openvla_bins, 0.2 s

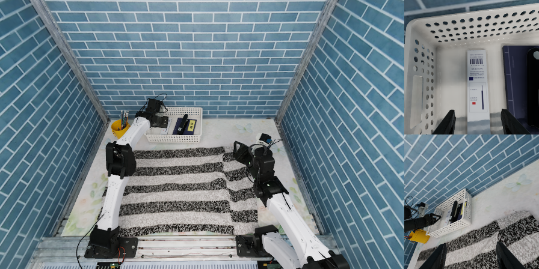R 170 51 781, -21 -53 82, 79 41 46, 60. L -242 -72 1088, 7 2 100, 99 10 -7, 55. Camera 871, 0 -65 -76

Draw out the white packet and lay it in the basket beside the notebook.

128 128 128 128 128 128 168 125 126 99 127 128 128 154
